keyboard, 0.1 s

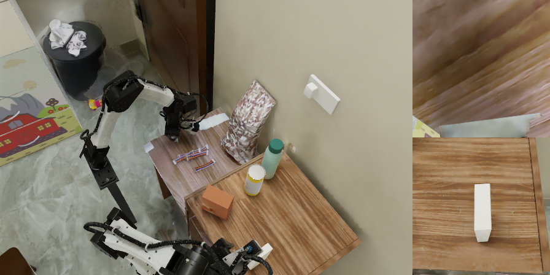R 94 884 179, 59 70 40, 55 0 -83, 93. L -149 1240 812, -8 100 -4, -6 -5 -100, 49. Camera 1285, 0 84 54, 100 0 0

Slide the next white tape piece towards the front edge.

L> a8 s8 e4 x7
